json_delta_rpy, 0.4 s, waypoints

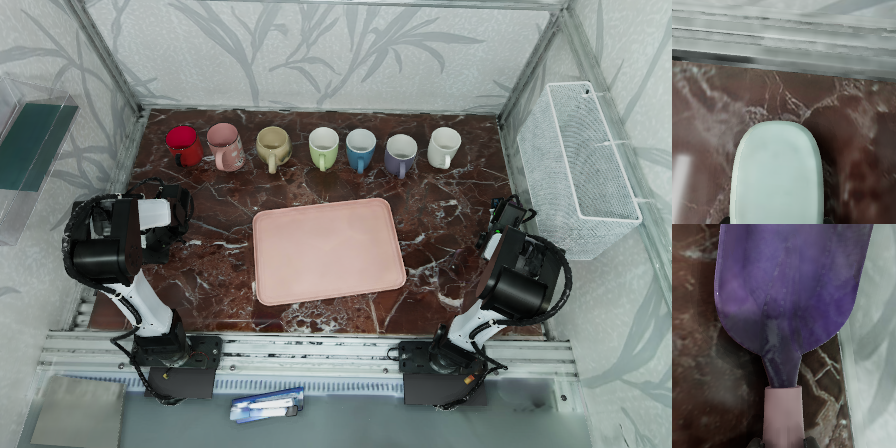R 293 -503 19, 36 -52 -78, -15 -85 50, 16. L 239 444 19, -10 69 -72, 99 13 0, 39. Camera -163 -46 989, 46 -1 -89, 2 -100 2

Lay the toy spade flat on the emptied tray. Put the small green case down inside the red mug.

{"right": {"position": {"x": 14.4, "y": 121.4, "z": 98.8}, "rotation": {"roll": -16.4, "pitch": -2.6, "yaw": 14.9}, "grip": 0.00}, "left": {"position": {"x": 104.3, "y": -27.3, "z": 114.3}, "rotation": {"roll": -10.5, "pitch": -15.3, "yaw": 6.4}, "grip": 0.00}}
